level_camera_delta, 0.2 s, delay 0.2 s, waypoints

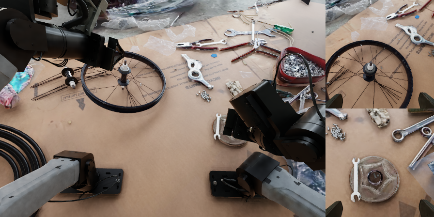R 234 424 216, 19 80 56, 96 -4 -26, 92. L -147 285 362, 33 65 69, 90 1 -44, 91. Camera 549, 0 85 53, 100 1 0

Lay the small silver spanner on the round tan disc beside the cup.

R498490501499498502501 L501500501500499500501
